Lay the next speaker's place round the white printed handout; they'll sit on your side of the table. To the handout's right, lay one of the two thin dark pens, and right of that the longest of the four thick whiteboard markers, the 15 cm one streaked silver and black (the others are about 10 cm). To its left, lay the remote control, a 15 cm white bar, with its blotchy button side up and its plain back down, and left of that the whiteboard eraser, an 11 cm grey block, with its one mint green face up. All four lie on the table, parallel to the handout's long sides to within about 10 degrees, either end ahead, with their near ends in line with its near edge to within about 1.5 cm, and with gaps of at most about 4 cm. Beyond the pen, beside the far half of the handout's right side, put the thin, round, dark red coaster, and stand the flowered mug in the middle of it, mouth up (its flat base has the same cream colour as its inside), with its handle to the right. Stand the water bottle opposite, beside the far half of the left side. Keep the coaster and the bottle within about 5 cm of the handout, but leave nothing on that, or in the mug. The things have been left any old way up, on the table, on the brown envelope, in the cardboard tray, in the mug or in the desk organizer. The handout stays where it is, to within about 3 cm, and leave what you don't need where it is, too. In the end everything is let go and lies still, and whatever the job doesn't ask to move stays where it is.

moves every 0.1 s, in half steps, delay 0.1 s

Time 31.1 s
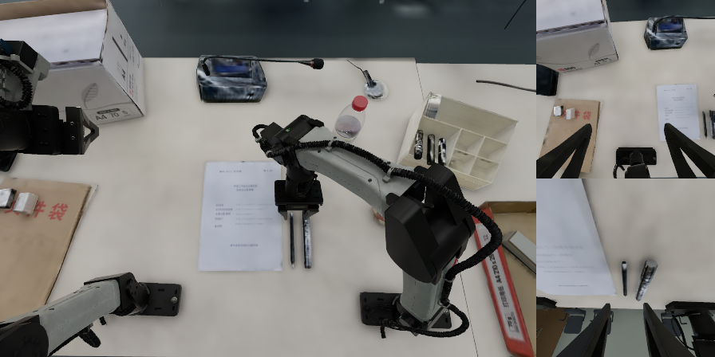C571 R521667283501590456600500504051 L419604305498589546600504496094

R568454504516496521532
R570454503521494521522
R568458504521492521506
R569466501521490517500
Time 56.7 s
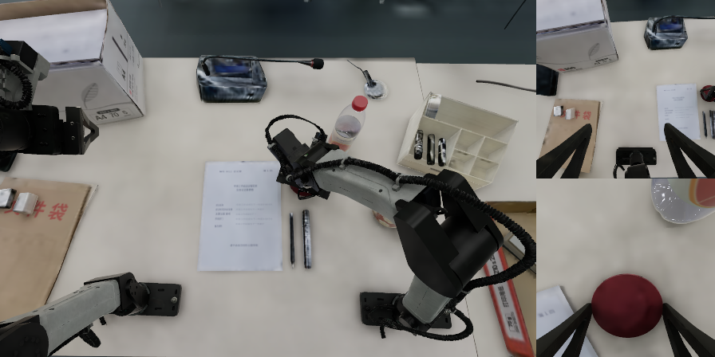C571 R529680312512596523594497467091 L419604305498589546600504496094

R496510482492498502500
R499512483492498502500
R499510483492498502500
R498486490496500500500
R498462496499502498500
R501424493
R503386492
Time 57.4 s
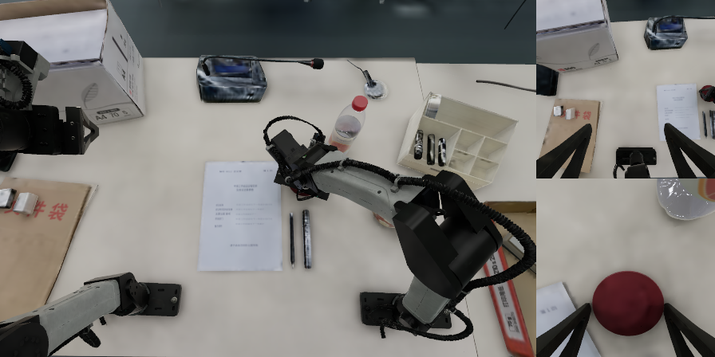C571 R528680311512597523595496468093 L419604305498589546600504496094

R512350492
R517326490504506505500
R518356487504506505500
R534368478502506504500
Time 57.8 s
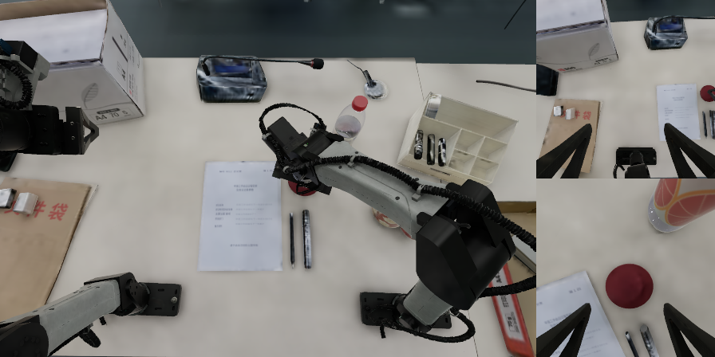C571 R527666311511597523595497468093 L419604305498589546600504496094

R548378466496506500500
R565382463493508503500
R573382466494510507500
R591406464493510508500
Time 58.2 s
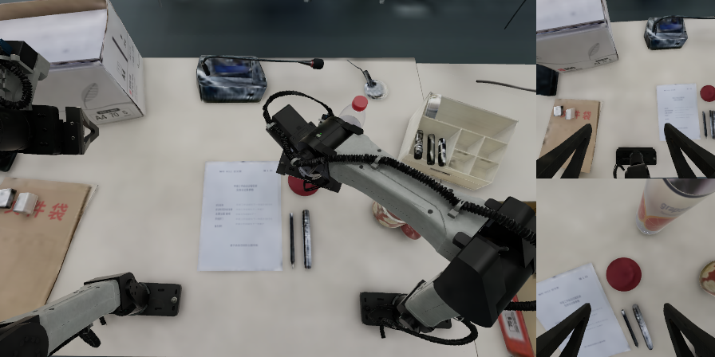C571 R530654308511597521595496468093 L419604305498589546600504496094

R600428464490510507500
R600454460490508507500
R602474453487506506500
R599484452485506507500
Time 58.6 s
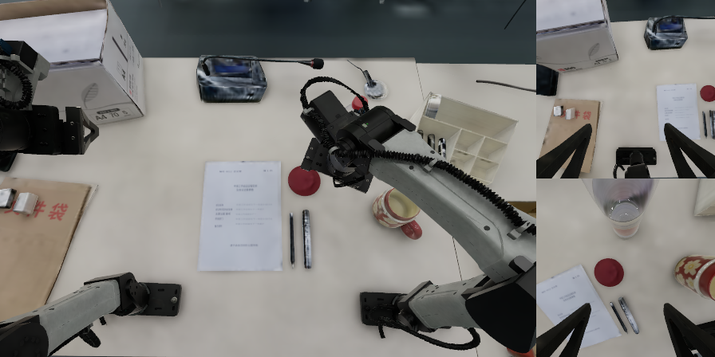C571 R543648304509598516593497463093 L419604305498589546600504496094

R594482456488506508500
R591482458489506510500
R588484457491504509500
R588486457491504509500
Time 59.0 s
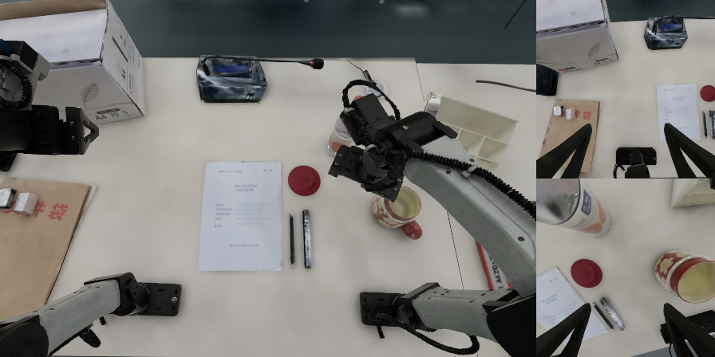C571 R557650300508599508591496458093 L419604305498589546600504496094

R585486456491502509500
R558480464493500508500
R552480465494500507500
R548482466494500507500
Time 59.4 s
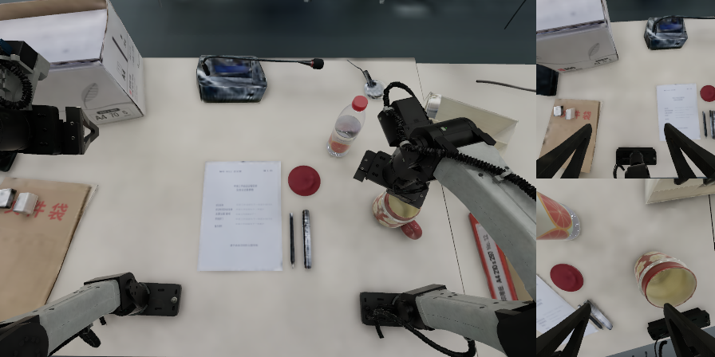C571 R568652297506600502589496456093 L419604305498589546600504496094

R554482464494502507500
R543478469498502505500
R534476469498500505500
R530476469
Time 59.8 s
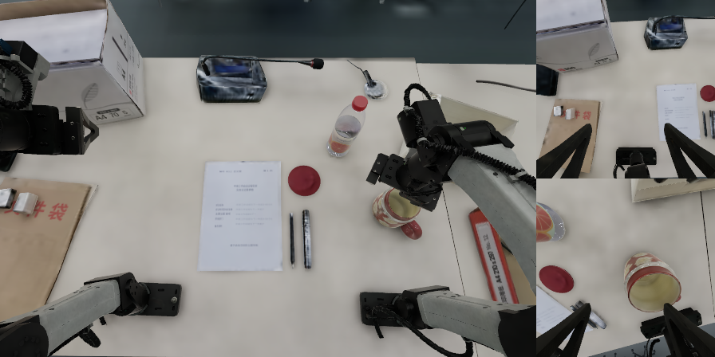C571 R575653295504600499589496455093 L419604305498589546600504496094

R530478470498502505500
R528478469
R524478471
R524476471500504504500
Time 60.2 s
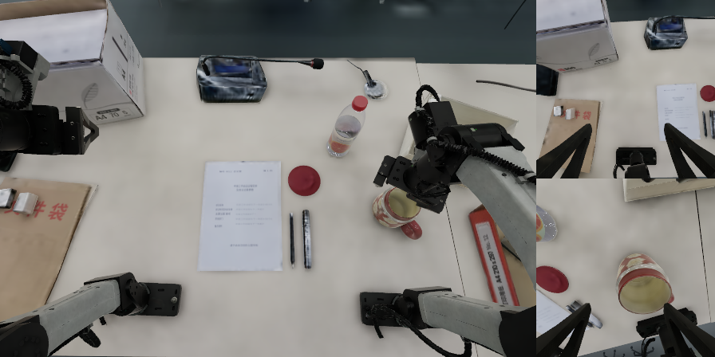C571 R578654293503600497589496455093 L419604305498589546600504496094

R525476473500504504500
R520476473
R514476474
R509474476
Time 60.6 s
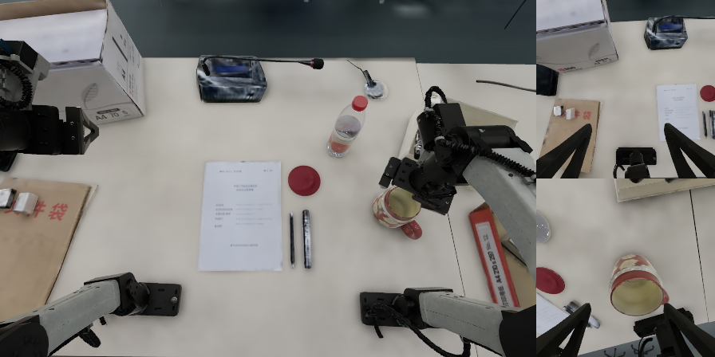C571 R581654293502600496589496454093 L419604305498589546600504496094

R507472477
R509472476
R510472478
R507476481
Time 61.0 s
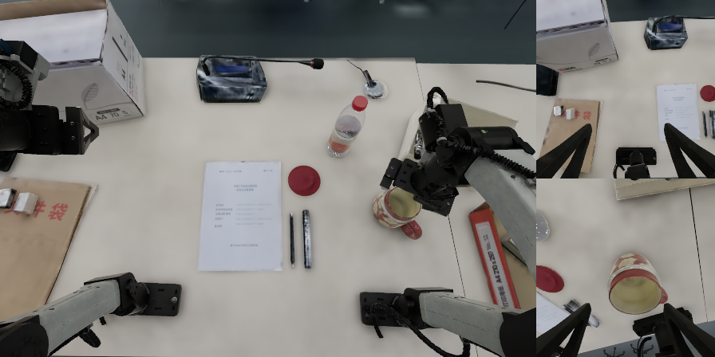C571 R581653292502600496589497454093 L419604305498589546600504496094

R502486486
R499494494
hold
R500498504
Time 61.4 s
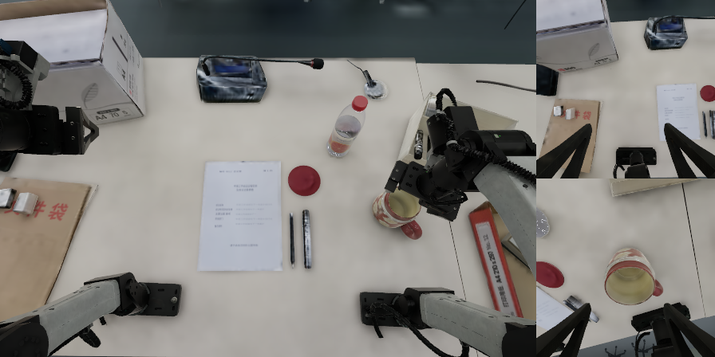C571 R582651289501600496589497454093 L419604305498589546600504496094

R501498506
R501498506
R501498506
R501498506
R501498506
R501498506
R501498506
R500498504
R503514507
R509526509502502499500
R511536510
R509538505
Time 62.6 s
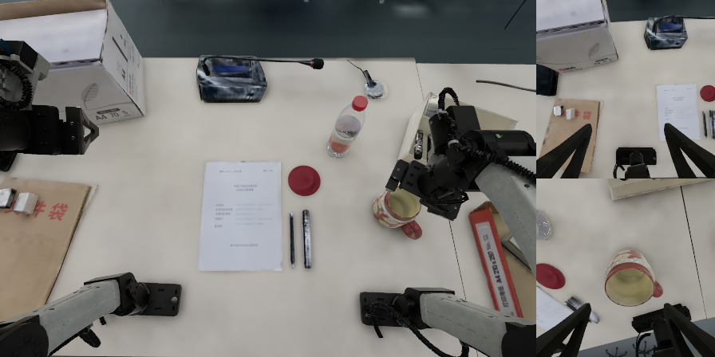C571 R582651290501600498588498453093 L419604305498589546600504496094

R504540500
R502540499
R501542497
R501542497
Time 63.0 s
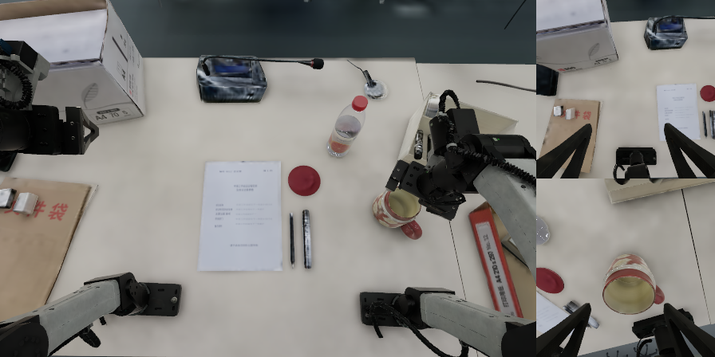C571 R583654291501600499588499452093 L419604305498589546600504496094

R501542497
R501542497
R500538496
R502532495
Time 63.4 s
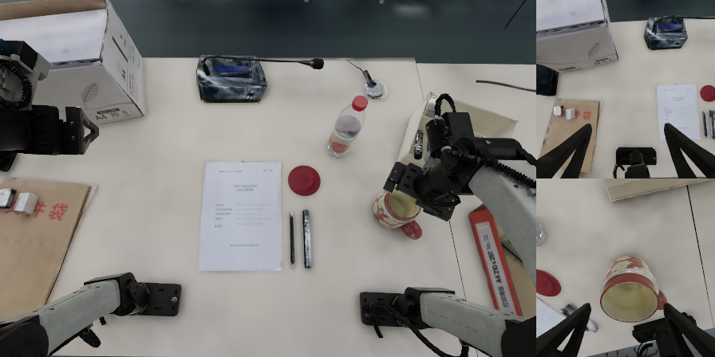C571 R583657291501600499588499452093 L419604305498589546600504496094

R502526495
R501524493494500501500
R501524493494500501500
R500524491494500501500
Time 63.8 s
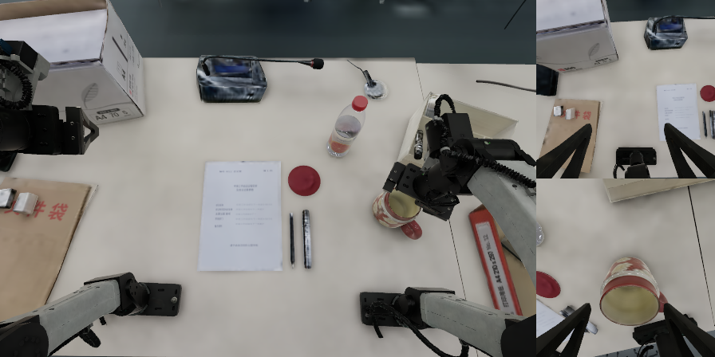C571 R583658291501600499588499452093 L419604305498589546600504496094

R498520492494500501500
R498512496
R500504500
hold
